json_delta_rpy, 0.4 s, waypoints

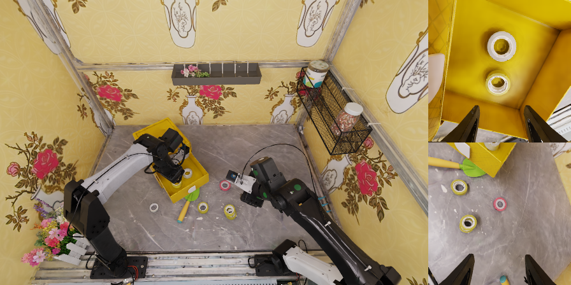R 214 -173 221, 50 32 -80, 84 -42 36, 59. L 300 111 163, 12 -10 -99, -60 -80 1, 55. Camera -131 -62 885, 65 0 -76, -1 -100 -2

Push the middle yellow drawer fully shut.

{"right": {"position": {"x": -0.5, "y": 0.7, "z": 0.1}, "rotation": {"roll": 0.2, "pitch": -0.3, "yaw": 0.0}}, "left": {"position": {"x": -3.4, "y": 3.2, "z": 15.4}, "rotation": {"roll": -0.3, "pitch": -1.3, "yaw": 0.4}, "grip": 0.60}}
